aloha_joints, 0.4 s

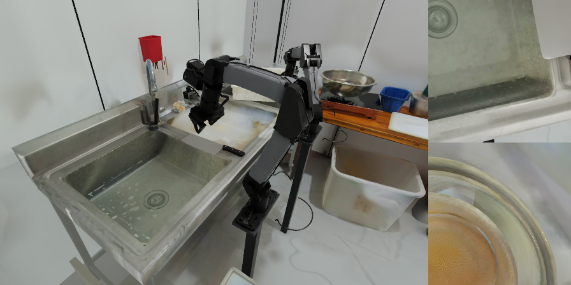R joints -52 126 110 -58 4 45, 295 -707 154, 12 -25 -96, -98 12 -15, 29. L joints -3 71 79 -77 10 5, 256 274 302, 33 -17 -93, -18 -98 12, 61. Camera -193 848 707, 48 -68 -55, -82 -58 0
[-0.051, 1.245, 1.377, -1.338, 0.171, 0.089, 0.67, -0.913, 2.200, 1.925, -1.010, 0.067, 0.777, 0.32]

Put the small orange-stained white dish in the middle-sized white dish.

[-0.051, 1.245, 1.377, -1.338, 0.171, 0.089, 0.67, -0.816, 2.225, 2.232, -1.286, 0.050, 0.861, 0.33]
